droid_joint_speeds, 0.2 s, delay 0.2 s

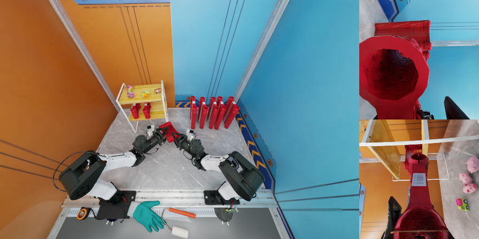R joints 37 90 27 63 -12 93, 316 -20 184, 66 75 -1, -5 3 -100, 36. L joints -36 91 33 59 11 -90, 341 18 202, 68 -73 0, -1 0 100, 58. Camera -54 -62 794, 64 0 -77, 0 -100 0

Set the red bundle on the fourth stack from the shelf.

[-0.10, -0.23, -0.02, -0.22, -0.10, -0.03, 1.00, 0.10, -0.60, -0.49, -0.09, 0.05, 0.07, 0.37]
